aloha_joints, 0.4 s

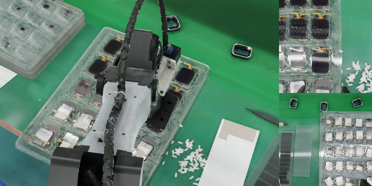R joints -14 76 99 -84 -7 -11, 272 -204 323, 48 0 -88, -2 -100 -1, 93. L joints 24 66 39 -35 10 18, 259 235 102, 50 2 -87, 5 -100 1, 41. Camera -201 -10 864, 50 31 -81, 53 -85 0
[0.411, 1.147, 0.675, -0.611, 0.179, 0.312, 0.45, -0.243, 1.331, 1.726, -1.472, -0.119, -0.197, 1.00]

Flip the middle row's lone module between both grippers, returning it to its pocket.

[0.439, 1.205, 0.595, -0.431, 0.208, 0.331, 0.44, -0.243, 1.331, 1.726, -1.472, -0.119, -0.197, 1.00]
